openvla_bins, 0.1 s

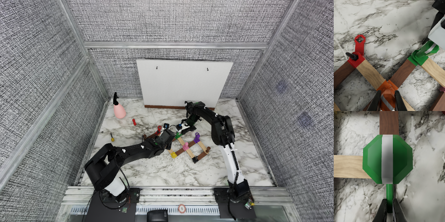R 117 158 996, -43 76 48, -55 -64 53, 9. L -10 185 893, 16 -2 99, 97 19 -15, 19. Camera 886, 0 -64 -77

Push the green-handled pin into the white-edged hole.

126 129 127 128 128 128 0 128 128 128 128 128 128 27
